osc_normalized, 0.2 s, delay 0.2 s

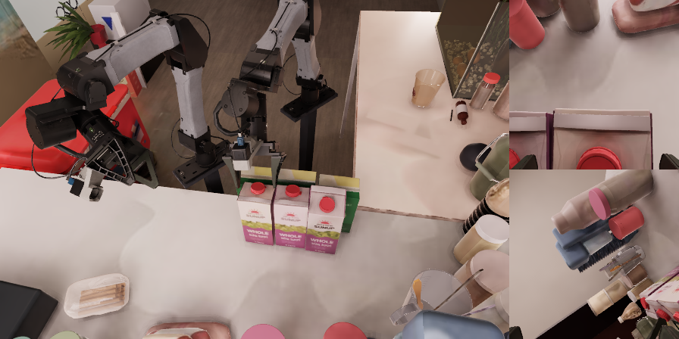R 221 -435 318, 92 12 -37, -39 40 -83, 92. L 292 -232 207, 54 -45 -71, -72 -68 -12, 82. Camera 667 -466 781, -54 34 -77, 61 79 -8

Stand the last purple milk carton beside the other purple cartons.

[0.000, 0.000, 0.000, 0.000, 0.000, 0.000, -1.00, -0.039, 0.059, 0.090, -0.022, 0.021, -0.005, -0.78]
